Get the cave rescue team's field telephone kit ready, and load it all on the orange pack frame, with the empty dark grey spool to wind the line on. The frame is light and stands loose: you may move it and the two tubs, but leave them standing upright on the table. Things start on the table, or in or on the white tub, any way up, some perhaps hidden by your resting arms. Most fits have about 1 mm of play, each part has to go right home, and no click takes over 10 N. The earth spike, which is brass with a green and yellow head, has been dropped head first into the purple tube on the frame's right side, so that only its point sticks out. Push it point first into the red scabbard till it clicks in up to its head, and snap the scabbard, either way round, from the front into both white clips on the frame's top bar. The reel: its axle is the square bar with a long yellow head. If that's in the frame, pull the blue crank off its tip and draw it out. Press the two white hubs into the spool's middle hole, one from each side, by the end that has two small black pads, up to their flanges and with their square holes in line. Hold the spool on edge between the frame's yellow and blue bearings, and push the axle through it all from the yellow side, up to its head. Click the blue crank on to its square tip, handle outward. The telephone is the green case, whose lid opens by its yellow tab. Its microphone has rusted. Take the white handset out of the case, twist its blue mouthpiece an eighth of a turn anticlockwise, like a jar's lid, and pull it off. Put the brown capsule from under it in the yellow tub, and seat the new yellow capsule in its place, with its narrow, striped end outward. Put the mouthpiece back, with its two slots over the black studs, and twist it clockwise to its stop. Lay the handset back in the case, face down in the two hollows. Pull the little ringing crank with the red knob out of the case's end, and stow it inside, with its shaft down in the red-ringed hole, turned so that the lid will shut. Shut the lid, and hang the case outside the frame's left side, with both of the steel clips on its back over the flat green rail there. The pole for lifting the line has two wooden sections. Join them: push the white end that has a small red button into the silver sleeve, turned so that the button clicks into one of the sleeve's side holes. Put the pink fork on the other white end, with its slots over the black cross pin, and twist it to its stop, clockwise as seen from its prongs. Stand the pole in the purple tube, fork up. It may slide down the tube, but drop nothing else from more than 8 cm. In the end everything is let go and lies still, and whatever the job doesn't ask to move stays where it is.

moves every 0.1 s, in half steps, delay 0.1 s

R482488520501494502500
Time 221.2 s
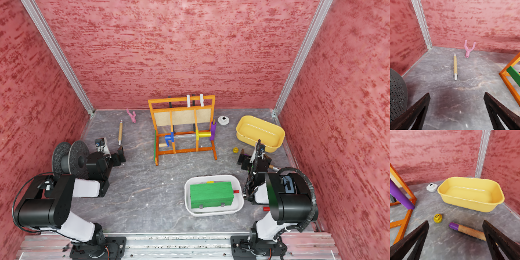C550 R567698379515526595598506483093 L400698383487532594599495515093

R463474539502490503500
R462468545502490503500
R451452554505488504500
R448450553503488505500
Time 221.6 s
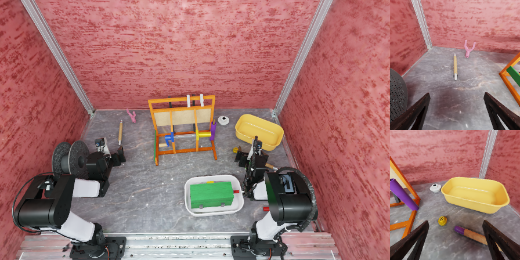C550 R563697383511527596599506486093 L400698383487532594599495515093

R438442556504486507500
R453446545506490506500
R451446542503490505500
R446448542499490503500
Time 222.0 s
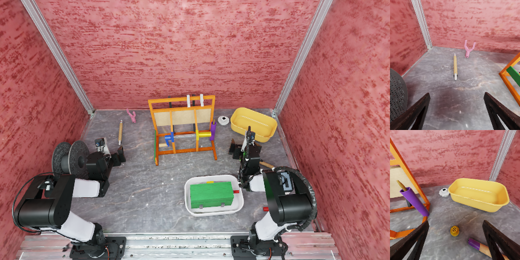C550 R555692391504527596599508493093 L400698383487532594599495515093

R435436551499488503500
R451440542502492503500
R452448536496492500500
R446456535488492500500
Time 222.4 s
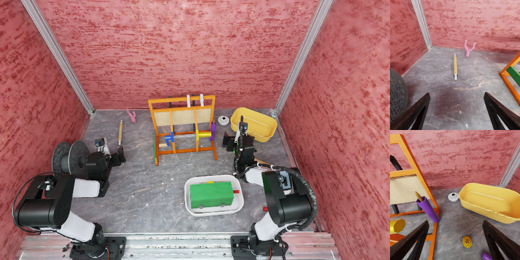C550 R546686397497528596600508500093 L400698383487532594599495515093

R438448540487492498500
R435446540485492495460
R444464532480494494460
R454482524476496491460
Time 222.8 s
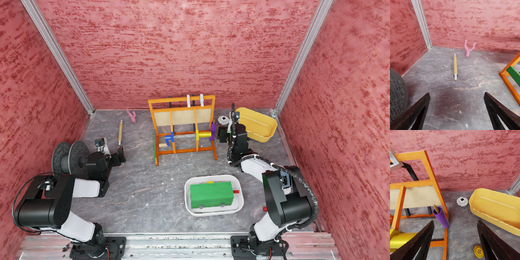C550 R536677404491532594599508507064 L400698383487532594599495515093

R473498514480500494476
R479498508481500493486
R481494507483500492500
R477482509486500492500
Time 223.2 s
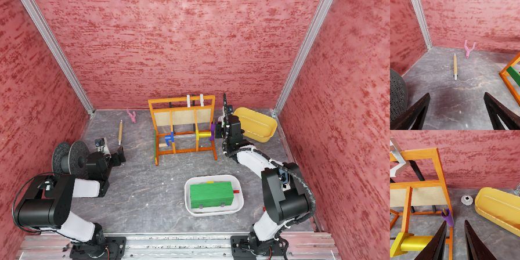C550 R530677406489542590599505509031 L400698383487532594599495515093

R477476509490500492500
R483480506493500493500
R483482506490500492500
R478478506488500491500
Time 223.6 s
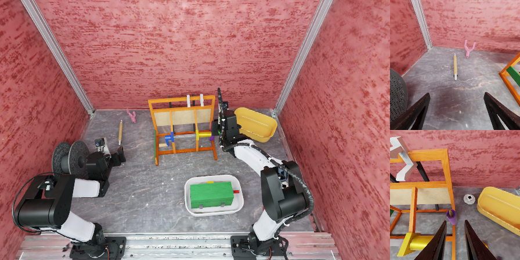C550 R527675406489548587599503511031 L400698383487532594599495515093

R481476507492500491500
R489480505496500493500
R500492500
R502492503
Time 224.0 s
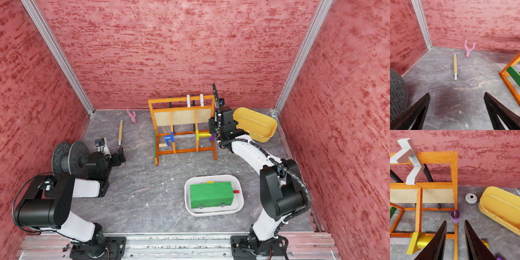C550 R524673407489552585599502512031 L400698383487532594599495515093

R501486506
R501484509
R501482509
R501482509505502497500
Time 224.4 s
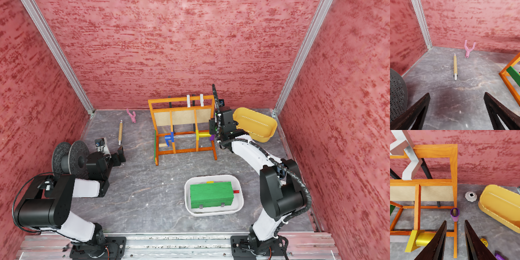C550 R524674406489554584599501512031 L400698383487532594599495515093

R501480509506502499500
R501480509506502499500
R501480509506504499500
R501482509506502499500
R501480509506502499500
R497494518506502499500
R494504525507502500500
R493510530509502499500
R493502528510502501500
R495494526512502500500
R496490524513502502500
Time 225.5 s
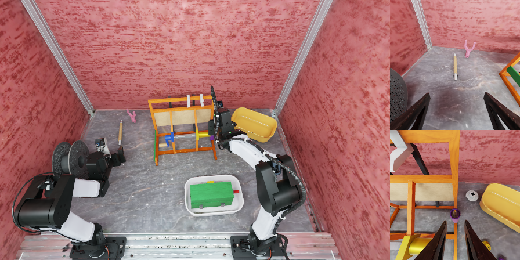C550 R523679408490555583599501512031 L400698383487532594599495515093

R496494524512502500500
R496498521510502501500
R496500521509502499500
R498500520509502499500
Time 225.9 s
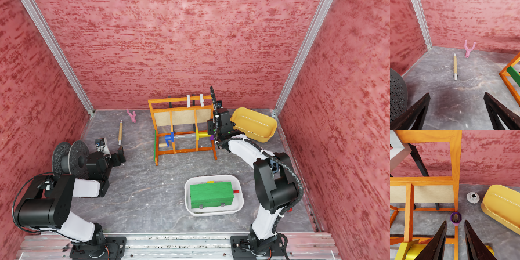C550 R523680410489553584599501512031 L400698383487532594599495515093

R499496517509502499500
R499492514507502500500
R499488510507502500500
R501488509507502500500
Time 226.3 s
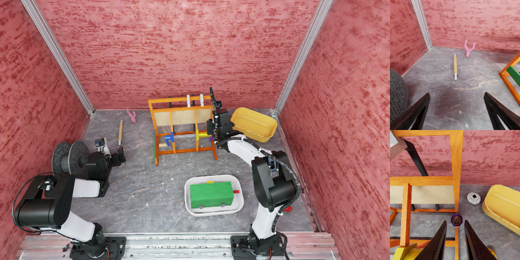C550 R522681412489553584599501512031 L400698383487532594599495515093

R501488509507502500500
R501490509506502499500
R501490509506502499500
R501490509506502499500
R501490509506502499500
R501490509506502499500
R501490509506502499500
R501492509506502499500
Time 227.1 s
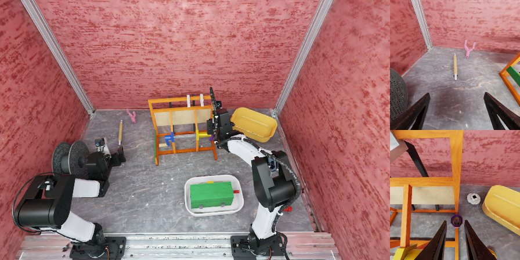C550 R522681412489552585599501512031 L400698383487532594599495515093

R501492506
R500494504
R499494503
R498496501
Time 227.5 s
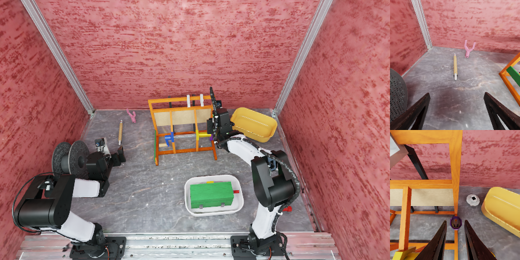C550 R523680413490550586599500511031 L400698383487532594599495515093

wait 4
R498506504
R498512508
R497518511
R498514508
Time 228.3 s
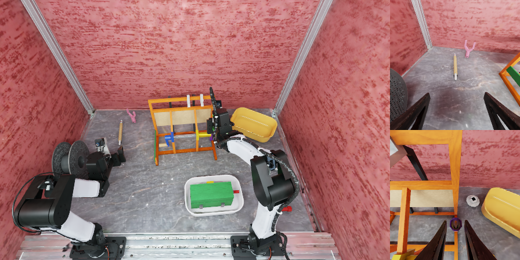C550 R522681414490550586599500511031 L400698383487532594599495515093

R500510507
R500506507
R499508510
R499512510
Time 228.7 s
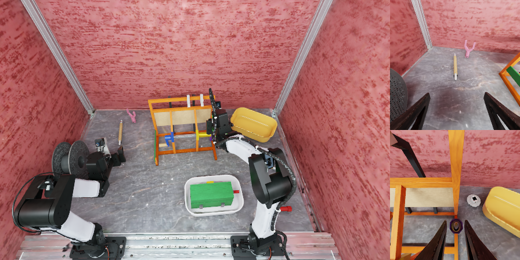C550 R522683415490550586599500511031 L400698383487532594599495515093

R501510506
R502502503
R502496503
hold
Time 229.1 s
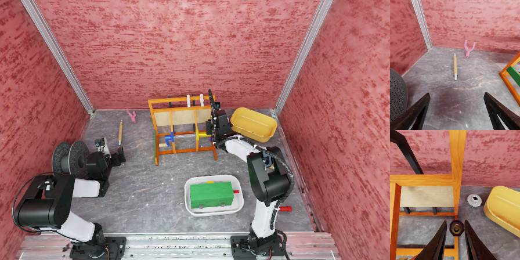C550 R522685415490550586599500511031 L400698383487532594599495515093

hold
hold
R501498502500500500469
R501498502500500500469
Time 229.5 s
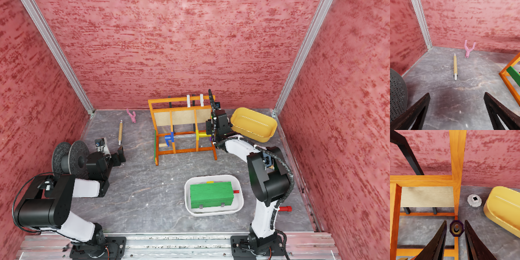C550 R522685415490550586599500511021 L400698383487532594599495515093

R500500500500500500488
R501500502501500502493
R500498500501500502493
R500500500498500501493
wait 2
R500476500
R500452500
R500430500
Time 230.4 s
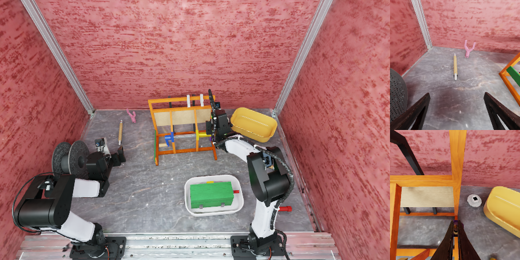C550 R522685415491550586599500511007 L400698383487532594599495515093

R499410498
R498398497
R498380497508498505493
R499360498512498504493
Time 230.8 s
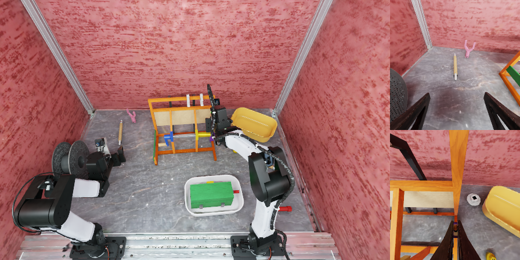C550 R522682415491556583599499511008 L400698383487532594599495515093

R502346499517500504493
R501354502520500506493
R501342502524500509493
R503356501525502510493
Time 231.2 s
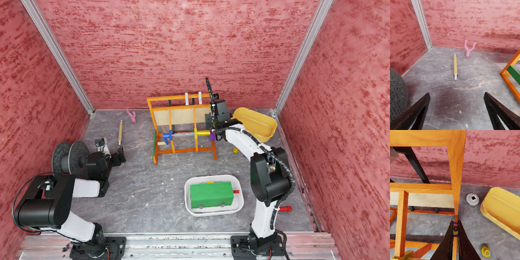C550 R521676415492560580599497512008 L400698383487532594599495515093

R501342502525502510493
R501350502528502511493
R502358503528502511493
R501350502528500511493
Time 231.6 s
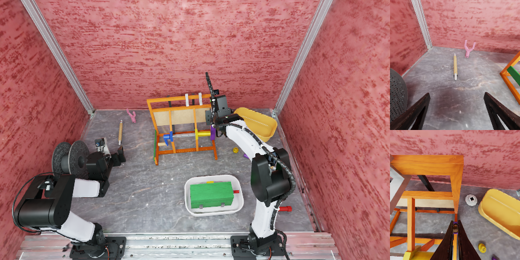C550 R521672415492561579599497513008 L400698383487532594599495515093

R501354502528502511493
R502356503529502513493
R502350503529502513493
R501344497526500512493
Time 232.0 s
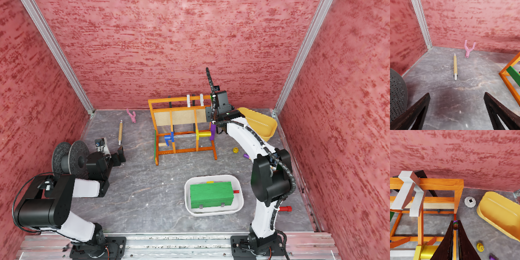C550 R521667416492560580599497512008 L400698383487532594599495515093

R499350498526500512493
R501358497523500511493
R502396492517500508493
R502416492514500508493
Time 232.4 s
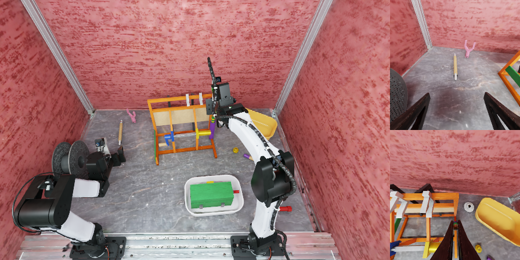C550 R521654417491555583599498512008 L400698383487532594599495515093

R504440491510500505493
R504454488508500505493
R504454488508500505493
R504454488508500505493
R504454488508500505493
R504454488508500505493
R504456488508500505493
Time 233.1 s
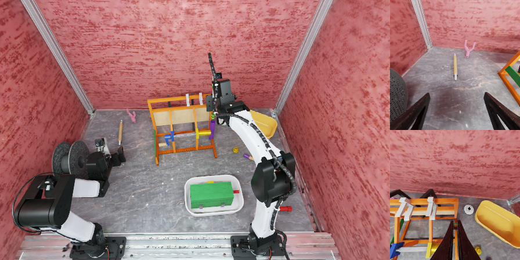C550 R521650417491553584599499512008 L400698383487532594599495515093

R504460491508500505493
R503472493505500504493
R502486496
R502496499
